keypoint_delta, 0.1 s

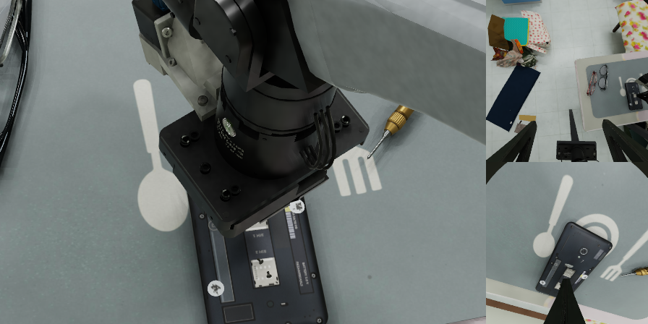R 49 640 288, -3 100 2, 81 1 58, 2. L -320 374 260, -3 88 47, 100 -1 7, 92. Camera 682, 6 90 44, 100 -7 0

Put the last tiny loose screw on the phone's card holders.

R503501499505500504497499499 L500500500500500500500499500
